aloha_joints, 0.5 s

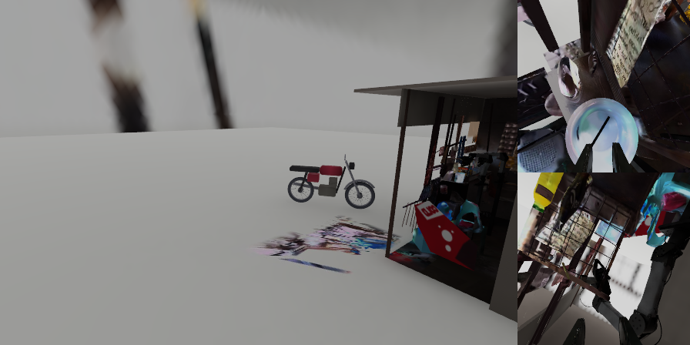R joints -2 90 80 -86 -70 55, 264 -82 265, 0 94 -34, -87 -16 -46, 29. L joints 65 80 85 -85 43 72, 208 401 263, 67 -19 -71, -21 -98 5, 18. Camera -2435 4673 1053, 92 -32 -22, -33 -95 0
[1.130, 1.390, 1.476, -1.492, 0.759, 1.261, 0.19, -0.040, 1.573, 1.393, -1.493, -1.220, 0.956, 0.32]

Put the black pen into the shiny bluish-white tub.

[1.137, 1.377, 1.482, -1.492, 0.777, 1.245, 0.18, -0.040, 1.573, 1.393, -1.493, -1.220, 0.956, 0.33]
